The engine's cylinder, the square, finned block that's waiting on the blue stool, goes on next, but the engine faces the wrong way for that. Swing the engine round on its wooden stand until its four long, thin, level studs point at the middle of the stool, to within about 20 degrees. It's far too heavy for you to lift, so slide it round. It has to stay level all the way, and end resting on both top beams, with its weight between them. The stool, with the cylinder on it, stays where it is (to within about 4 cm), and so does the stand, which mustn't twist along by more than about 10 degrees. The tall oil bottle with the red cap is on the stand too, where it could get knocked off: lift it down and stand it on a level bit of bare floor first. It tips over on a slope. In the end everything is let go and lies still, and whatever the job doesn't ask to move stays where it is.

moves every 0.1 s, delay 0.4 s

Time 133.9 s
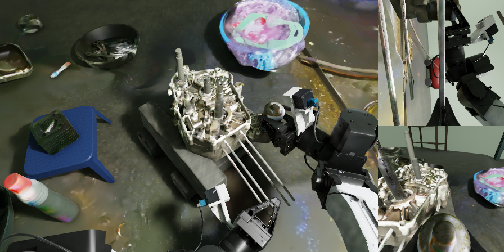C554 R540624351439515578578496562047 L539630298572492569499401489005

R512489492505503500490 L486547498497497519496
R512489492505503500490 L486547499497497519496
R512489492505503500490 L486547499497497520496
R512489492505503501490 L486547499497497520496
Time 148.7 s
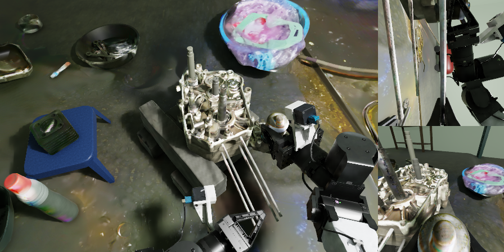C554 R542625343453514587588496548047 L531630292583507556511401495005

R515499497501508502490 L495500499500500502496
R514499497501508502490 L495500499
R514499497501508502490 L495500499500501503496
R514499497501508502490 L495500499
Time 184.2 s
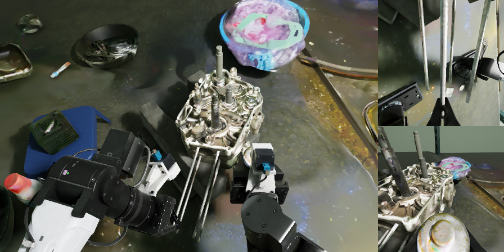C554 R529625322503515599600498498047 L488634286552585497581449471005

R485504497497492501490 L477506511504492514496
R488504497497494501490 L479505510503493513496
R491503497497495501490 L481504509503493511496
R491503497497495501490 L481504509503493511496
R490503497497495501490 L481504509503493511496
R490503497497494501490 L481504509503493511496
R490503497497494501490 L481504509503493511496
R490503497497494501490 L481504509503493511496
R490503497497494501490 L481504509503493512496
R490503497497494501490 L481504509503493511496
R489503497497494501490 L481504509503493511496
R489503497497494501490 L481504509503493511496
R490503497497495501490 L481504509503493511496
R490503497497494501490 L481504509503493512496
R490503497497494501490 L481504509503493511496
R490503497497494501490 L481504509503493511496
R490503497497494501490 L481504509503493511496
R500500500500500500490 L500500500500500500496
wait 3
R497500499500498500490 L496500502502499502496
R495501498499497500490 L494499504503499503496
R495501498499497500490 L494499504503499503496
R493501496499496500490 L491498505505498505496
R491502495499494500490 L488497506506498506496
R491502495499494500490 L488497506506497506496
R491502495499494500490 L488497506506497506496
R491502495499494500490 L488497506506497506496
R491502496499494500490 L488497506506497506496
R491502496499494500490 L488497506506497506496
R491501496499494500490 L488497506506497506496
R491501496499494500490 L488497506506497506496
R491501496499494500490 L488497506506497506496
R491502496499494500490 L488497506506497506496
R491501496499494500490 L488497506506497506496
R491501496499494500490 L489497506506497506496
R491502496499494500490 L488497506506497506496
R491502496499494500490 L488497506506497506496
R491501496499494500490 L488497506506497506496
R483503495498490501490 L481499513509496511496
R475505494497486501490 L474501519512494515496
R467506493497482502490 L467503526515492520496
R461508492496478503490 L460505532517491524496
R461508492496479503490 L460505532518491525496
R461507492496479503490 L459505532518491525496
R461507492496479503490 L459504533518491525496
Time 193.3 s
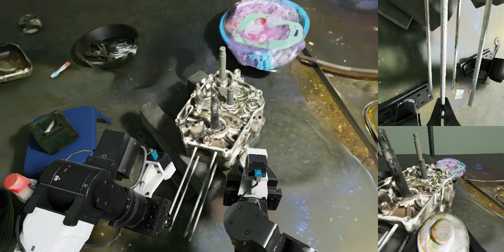C554 R527625320510513599600499490047 L484634288544590503584460465005

R494508501498486495500 L502502501
R492513501496481492500 L502502501
R490515501496477490500 L501502501
R489516500495475490500 L502502501
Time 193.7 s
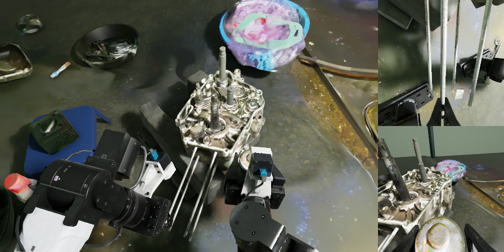C554 R528622320507510599600505492062 L484634288544590504584460465005

R488518499495473489500 L502502501
R488520499494473489500 L502502501
R488520498494473490500 L502502501
R489521497494473491500 L501502501
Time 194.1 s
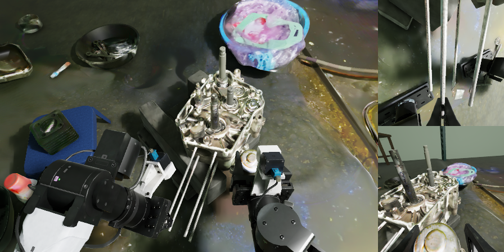C554 R528621321489507599599504511062 L484634288544590504585460465005

R489522496494473491500 L502502501
R489523495493473492500 L502502501
R490523495493474492500 L502502501
R490522495492474493500 L501502501
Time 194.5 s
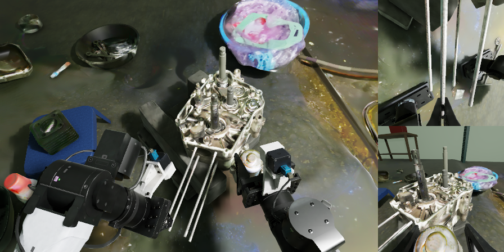C554 R526620322465506594594499535062 L484634288544590504585460465005

R490520495493473494500 L502502501
R490517495494473495500 L502502501
R490514494495473495500 L502502501
R491511493496473496500 L502502501
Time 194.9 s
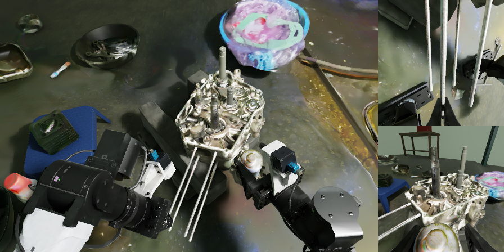C554 R525621321444508583582493556063 L484634288544590504585460465005

R492509492497473496500 L502502501
R493508492497480498500 L501502501
R495507492497487499500 L502502501
R497508494496494500500 L502502501
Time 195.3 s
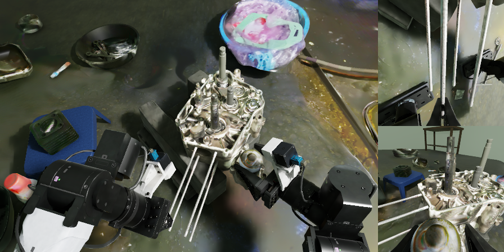C554 R524623321426513566566491575063 L484634288544590504585460465005

R498507495495497501500 L501502501
R497506496495497501500 L502502501
R497506496494497502500 L502502501
R497505497494498502500 L502502501
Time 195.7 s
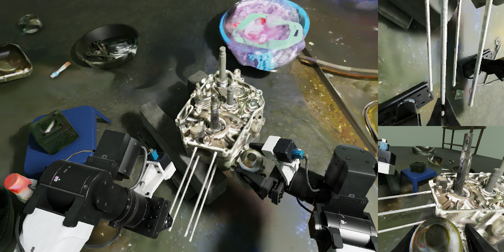C554 R523624321418514555554489583063 L484634288544590504585460465005

R498504497495499502500 L502502501
R498503498496499501500 L501502501
R499502499 L502502501
L502502501
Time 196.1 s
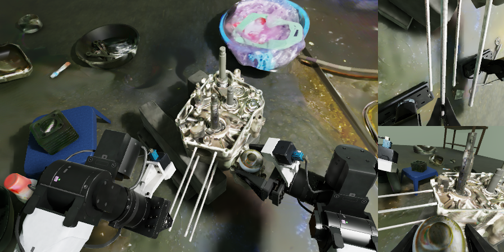C554 R523625320417515554553489584063 L484634288544590504585460465005

L502502501
L502502501
L502502501
L501502501
